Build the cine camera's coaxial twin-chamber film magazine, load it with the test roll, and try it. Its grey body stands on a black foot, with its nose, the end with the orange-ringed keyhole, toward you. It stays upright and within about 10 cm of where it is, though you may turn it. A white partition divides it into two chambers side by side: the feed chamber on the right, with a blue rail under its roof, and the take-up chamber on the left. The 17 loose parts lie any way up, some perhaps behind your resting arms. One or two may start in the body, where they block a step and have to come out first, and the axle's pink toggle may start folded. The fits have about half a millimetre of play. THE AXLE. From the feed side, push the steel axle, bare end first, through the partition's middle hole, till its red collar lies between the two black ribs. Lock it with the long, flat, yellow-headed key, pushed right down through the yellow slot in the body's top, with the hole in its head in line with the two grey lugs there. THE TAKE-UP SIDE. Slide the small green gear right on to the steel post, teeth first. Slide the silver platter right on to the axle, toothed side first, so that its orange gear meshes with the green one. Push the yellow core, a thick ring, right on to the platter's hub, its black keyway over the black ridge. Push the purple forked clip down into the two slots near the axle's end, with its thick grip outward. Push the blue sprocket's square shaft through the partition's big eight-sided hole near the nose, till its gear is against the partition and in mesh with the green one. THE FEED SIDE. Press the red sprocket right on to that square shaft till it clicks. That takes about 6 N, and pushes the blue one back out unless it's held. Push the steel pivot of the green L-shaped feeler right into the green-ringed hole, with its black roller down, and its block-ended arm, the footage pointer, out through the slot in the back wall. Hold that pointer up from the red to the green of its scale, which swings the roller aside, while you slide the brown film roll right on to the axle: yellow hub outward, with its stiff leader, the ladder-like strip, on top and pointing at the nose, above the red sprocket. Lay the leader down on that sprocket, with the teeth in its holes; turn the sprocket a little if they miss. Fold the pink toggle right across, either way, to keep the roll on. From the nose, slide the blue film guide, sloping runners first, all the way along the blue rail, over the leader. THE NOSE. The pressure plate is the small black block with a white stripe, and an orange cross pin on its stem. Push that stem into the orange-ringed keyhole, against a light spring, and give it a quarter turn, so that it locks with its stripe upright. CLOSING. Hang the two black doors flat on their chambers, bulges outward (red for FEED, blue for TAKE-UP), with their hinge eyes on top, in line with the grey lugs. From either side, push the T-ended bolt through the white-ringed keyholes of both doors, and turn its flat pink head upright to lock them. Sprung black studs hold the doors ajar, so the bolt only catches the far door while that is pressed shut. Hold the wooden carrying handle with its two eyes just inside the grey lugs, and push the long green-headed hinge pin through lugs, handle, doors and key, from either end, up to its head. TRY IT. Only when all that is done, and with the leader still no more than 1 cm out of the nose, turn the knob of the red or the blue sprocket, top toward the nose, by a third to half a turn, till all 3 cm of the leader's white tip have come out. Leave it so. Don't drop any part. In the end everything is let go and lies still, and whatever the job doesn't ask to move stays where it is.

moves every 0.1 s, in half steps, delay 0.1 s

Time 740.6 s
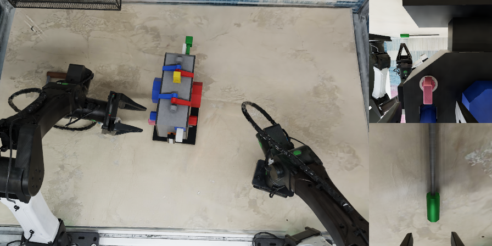C572 R555743279499600497595500469040 L472725320596525488512500599053

R502530509
R503532505
R503528505
R501522504
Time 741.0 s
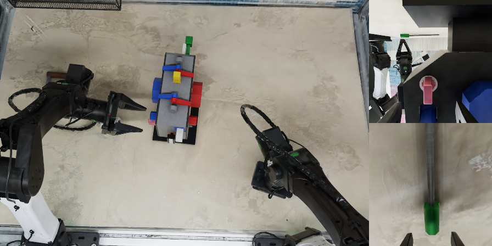C572 R555747279499600497595500468040 L472725320596525488512500599053

R501520504
R499522502
R498524499498498499500
R498520499
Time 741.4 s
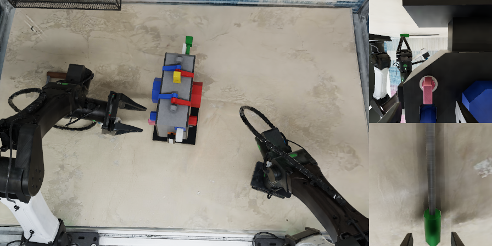C572 R555749279499600498595501468040 L472725320596525488512500599053

R499512502
R499508502
R500506500
R501506498
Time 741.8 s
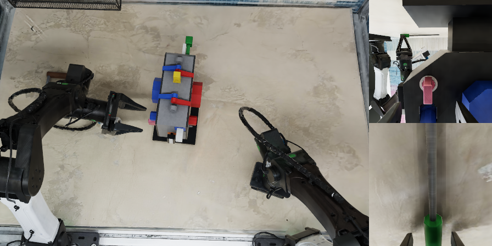C572 R555750280498600498595501469040 L472725320596525488512500599053

R501506496
R501506496
hold
hold
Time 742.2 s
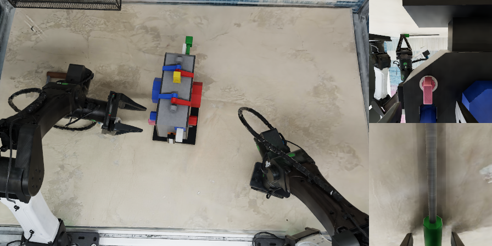C572 R555751279499600497595500469040 L472725320596525488512500599053

R500500500500500500460
R500500500500500500460
R500500500500500500482
R500500500500500500485
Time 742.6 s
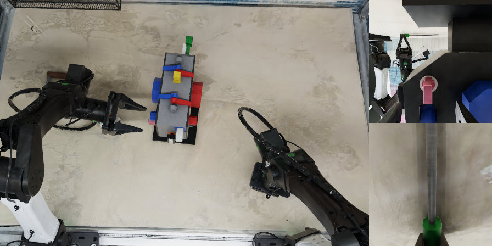C572 R555751279499600497595500469015 L472725320596525488512500599053

R500500500500500500485
R500500500500500500485
R500478500
R500454500
R500434500
R499416504
R499436502
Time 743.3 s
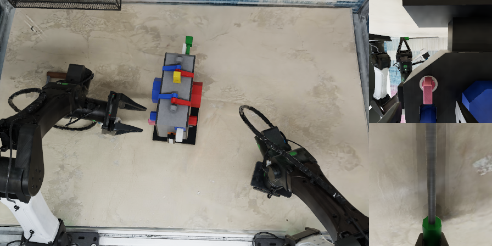C572 R554745280499600497595501469015 L472725320596525488512500599053

R502460494
R503480490
R501484496
R499484502
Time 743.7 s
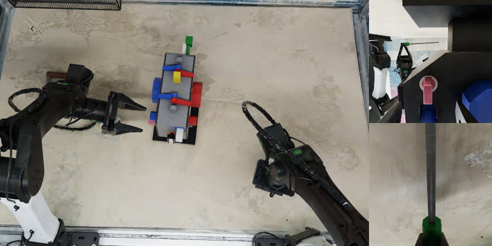C572 R555742279499600496595499469015 L472725320596525488512500599053

R498484506
R498486506
R498488508
R499494504
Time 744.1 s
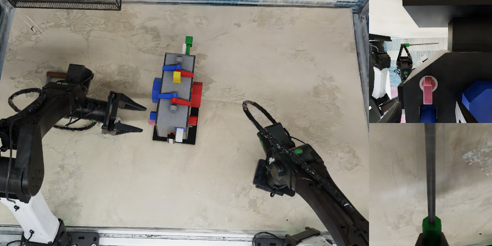C572 R555740279499600497595500469015 L472725320596525488512500599053

hold
hold
hold
R500500531500504500490
R500498560500508500490
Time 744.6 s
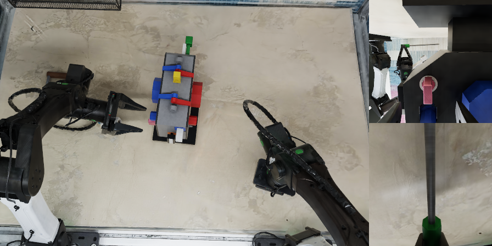C572 R555739280499600497595500469015 L472725320596525488512500599053

R499500564500508500490
R500510570500508500490
R500516568500508500490
R501518566500508500490
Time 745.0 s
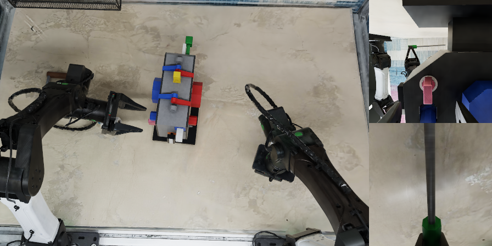C572 R555739290499600496593500464015 L472725320596525488512500599053

R502530554
R502538538
R503544528
R502542525502502501490
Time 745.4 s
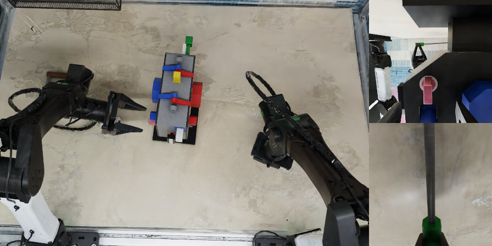C572 R555743297499600496592500462015 L472725320596525488512500599053

R501538521
R500530515
R502530507
R504532501
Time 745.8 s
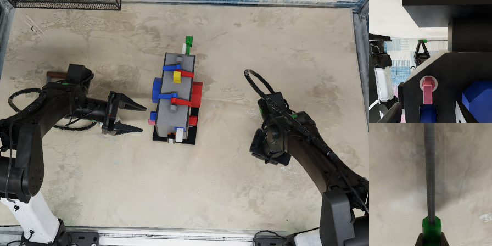C572 R554745300498600498592501462016 L472725320596525488512500599053

R503532497
R504536493
R504538493
R504536493
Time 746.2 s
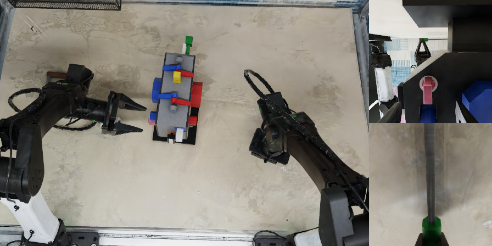C572 R554747300498600499592502461016 L472725320596525488512500599053

R504530493
R505524491
R505522491
R505522489
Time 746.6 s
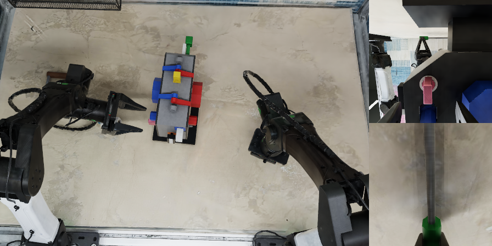C572 R554748301498600499592502461016 L472725320596525488512500599053

R505522489
R505520489
R503512495
R500504500
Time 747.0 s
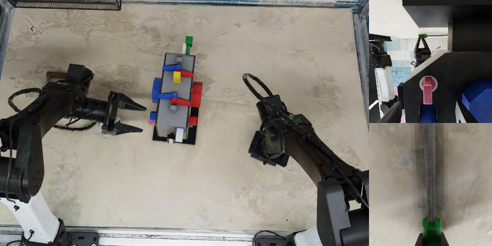C572 R555751299498600497592500461016 L472725320596525488512500599053

hold
hold
hold
R500500500500500500525
R500500500500500500525
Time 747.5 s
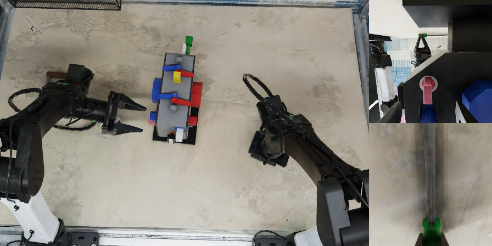C572 R555751300498600497592500461019 L472725320596525488512500599053

R500500500500500500520
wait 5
R501484498
R500470500
R500456500
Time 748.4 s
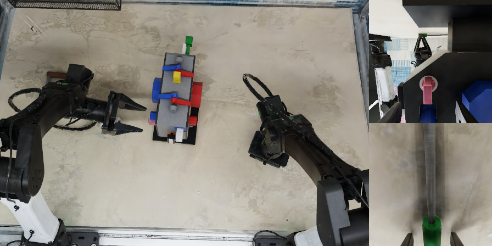C572 R555751299499600496592500461039 L472725320596525488512500599053

R501442504
R500434506
R501430504
R502448499
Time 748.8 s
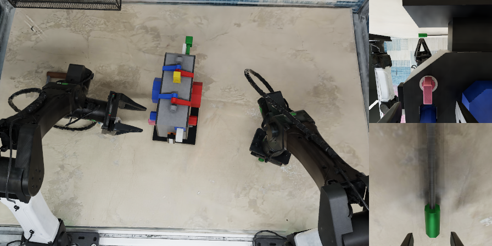C572 R555744300498600497592500461039 L472725320596525488512500599053

R503464497
R503478495
R501480498
R499480502
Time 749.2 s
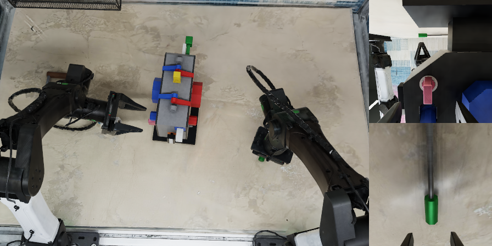C572 R555742299499600495592499461039 L472725320596525488512500599053

R499480504
R499482504
R499486504
R499494502
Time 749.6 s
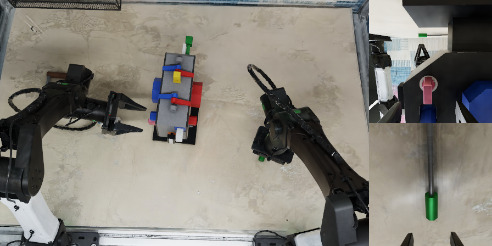C572 R555740300498600497592500461039 L472725320596525488512500599053

hold
hold
hold
L482502506516498502500
L463502513531496506500
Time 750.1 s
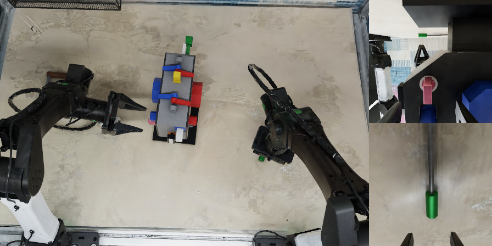C572 R555739300498600497592500461039 L472725320596525488512499599053

L446504517545496510500
L441504513553498512500
L447510506554502514500
L451516504553504518500
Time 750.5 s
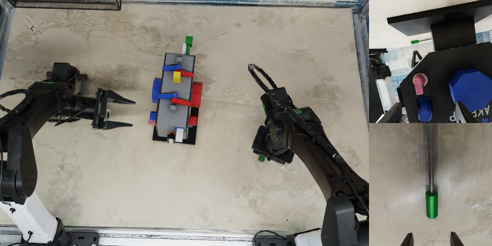C572 R555739300498600497592500461039 L463725324595531499509477597053

L456522503553506520500
L455522507554506521500
L456524511556506521500
L455524515558506522500
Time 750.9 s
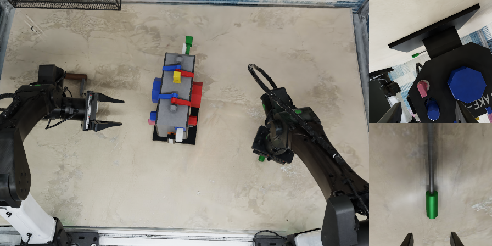C572 R555739300498600497592500461039 L456728326592538506513455589053

L454524517558506524500
L456524519559506526500
L455524521559506528500
L454524523559506528500
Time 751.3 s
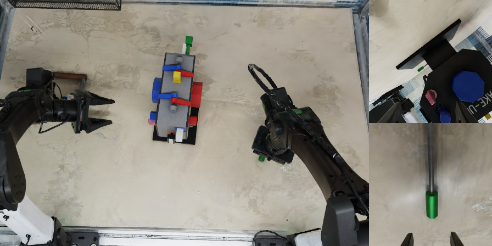C572 R555739300498600497592500461039 L449731327588545515519437575053

L452522524558506530500
L450520526558506532500
L450518526557506534500
L449516528559506534500
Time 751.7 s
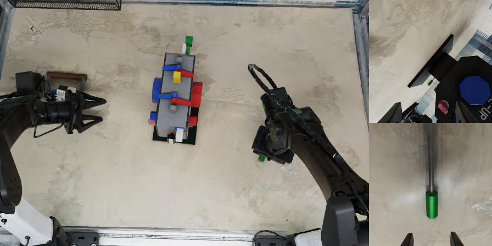C572 R555739300498600497592500461039 L442735330582551525529424558053

L449516528557506536500
L447514529556506538500
L444510531556504540500
L442508532557504542500
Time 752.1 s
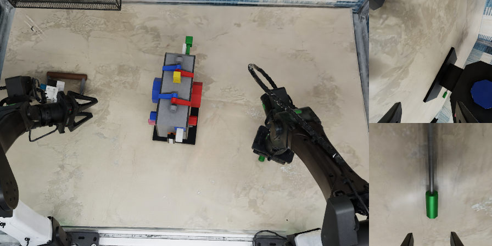C572 R555739300498600497592500461039 L434738333575556536542418540053

L442506532555504542500
L439504533555504544500
L440502532554504546500
L438500529554504547500
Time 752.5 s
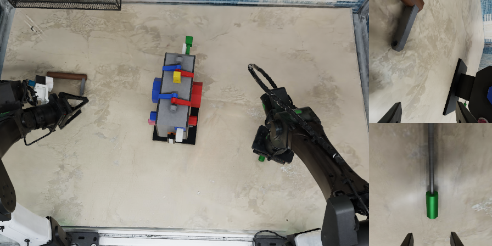C572 R555739300498600497592501461039 L426740335565559548556420523053

L438496529553504549500
L436492530551504551500
L434490530550504553461
L435488528550502555461
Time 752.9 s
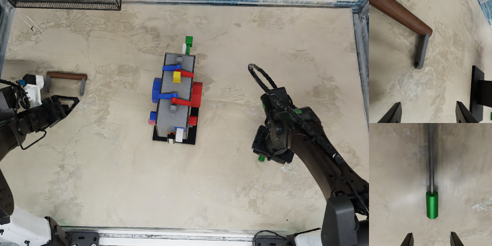C572 R555740300498600497592501461039 L418741337554561558571430508035

L433488526547502556479
L433486526545500556500
L433482526545500558500
L434480524544500559500
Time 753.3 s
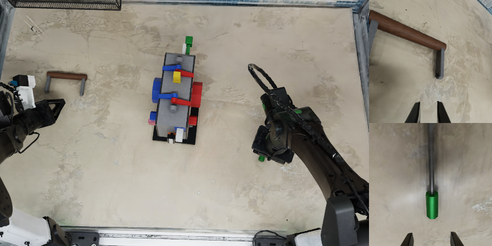C572 R555740300498600497592500461039 L409743338541561568584447497015

L436478522542498561500
L434476522542498561500
L442480522541498563500
L451484522539498564500
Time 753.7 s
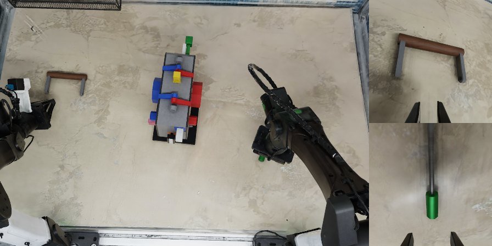C572 R555740300498600497592500461039 L402743339526559577595469491015

L463488529533498554500
L472492534526498542500
L478496536521498530500
L487498532517498523500
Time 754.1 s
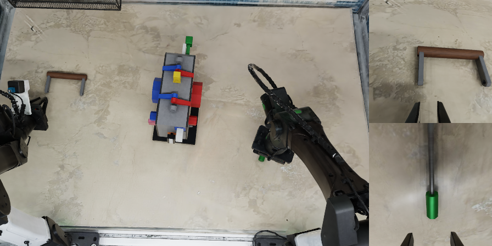C572 R555740300498600497592500461039 L397744341515555582599488490015

L490498530515498521500
L492496531516498519500
L492496531516498519500
L491492527514498516500
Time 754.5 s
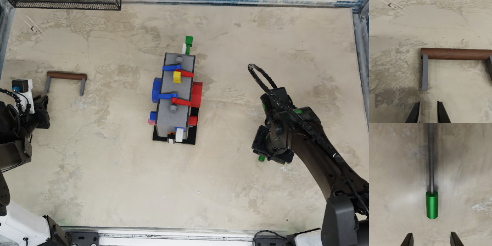C572 R555740300498600497592500461039 L397747343511554583599494491015

L491486525513500514500
L492482521513500512500
L495482519512500509500
L495484519512500509500
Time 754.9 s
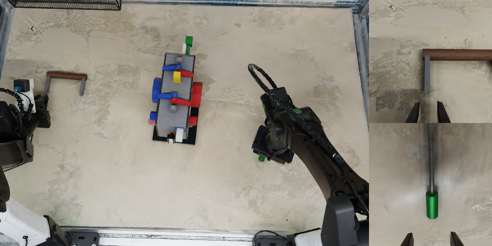C572 R555740300498600497592500461039 L396747344510553584600496491015

L495486517510500509500
L496486515509500506500
L497488512507500506500
L498490508
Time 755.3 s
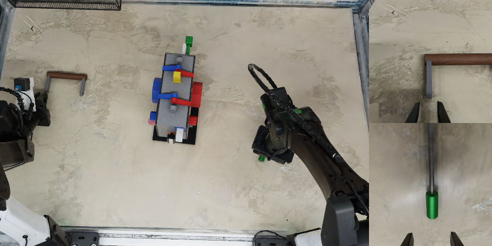C572 R555740300498600497592500461039 L396745346508551586600500491015

hold
hold
hold
hold
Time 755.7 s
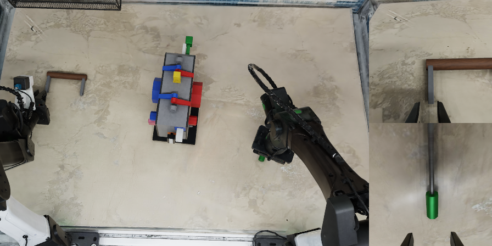C572 R555740300498600497592500461039 L396745346507550587600501491015

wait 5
L530498496497500497500
L558494491493500496500
L578490486491500495500
L580484474491496495513
L564486470491492495513
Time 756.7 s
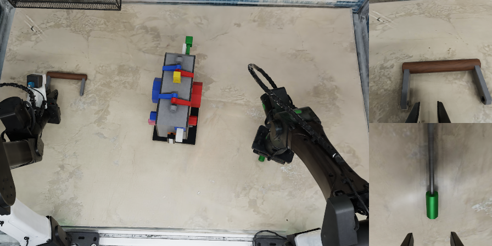C572 R555740300498600497592500461039 L408743346511552585599501486020

L552492468488490497507
L539498469488488497500
L528506479490488497500
L521512485493490496500
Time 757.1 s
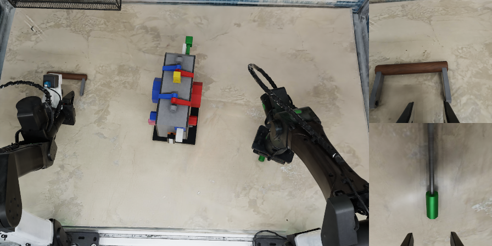C572 R555740300498600497592500461039 L418741344511554584599501487027

L513516489493490496500
L511516490493492496500
L510518492495492497500
L510518492494494498500
